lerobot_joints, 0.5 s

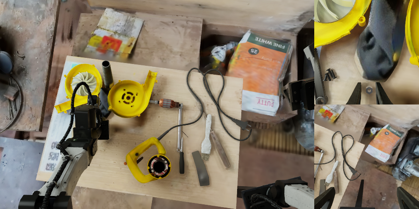R joints -12 76 98 -83 -6 -12, 277 -352 312, 48 0 -87, 3 -100 1, 94. L joints -14 102 50 -9 -1 -1, 379 215 14, 48 -11 -87, -24 -97 -1, 23. Camera 136 59 962, 26 -6 -96, -23 -97 0
{"right_j1.pos": -11.9, "right_j2.pos": 76.4, "right_j3.pos": 98.0, "right_j4.pos": -83.1, "right_j5.pos": -5.8, "right_j6.pos": -12.3, "right_grip.pos": 100, "left_j1.pos": -14.3, "left_j2.pos": 101.9, "left_j3.pos": 49.8, "left_j4.pos": -8.6, "left_j5.pos": -0.6, "left_j6.pos": -0.5, "left_grip.pos": 24}

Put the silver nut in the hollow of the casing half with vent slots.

{"right_j1.pos": -11.9, "right_j2.pos": 76.4, "right_j3.pos": 98.0, "right_j4.pos": -83.1, "right_j5.pos": -5.8, "right_j6.pos": -12.3, "right_grip.pos": 100, "left_j1.pos": -14.3, "left_j2.pos": 100.0, "left_j3.pos": 51.0, "left_j4.pos": -13.9, "left_j5.pos": -0.1, "left_j6.pos": -0.2, "left_grip.pos": 25}
